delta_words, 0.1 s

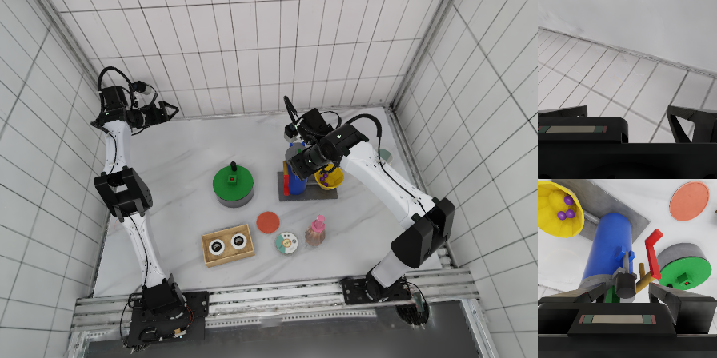R 82 710 454, -25 91 34, -81 -1 -58, 51. L -380 757 720, 52 52 67, -82 53 23, 95. Camera 933, -2 86 50, 100 2 0

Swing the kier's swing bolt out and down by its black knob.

R left 1 down 4 away 1 tipaway 0 open 1 L right 0 open 1
